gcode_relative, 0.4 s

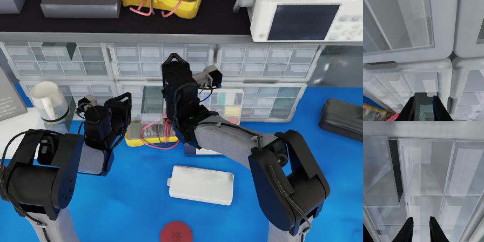R 491 15 290, 100 7 -3, -3 -2 -100, 24. L 475 156 154, 96 -26 -11, 7 -16 98, 25. Camera -141 -2 820, 63 0 -78, 1 -100 1

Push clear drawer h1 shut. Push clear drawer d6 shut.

T1 G91 G1 X-29.1 Y-36.7 Z29.6 A0.6 B-6.3 C4.5 S10.0
T2 G91 G1 X-19.3 Y21.3 Z-19.9 A31.6 B-0.4 C-6.0 S17.2
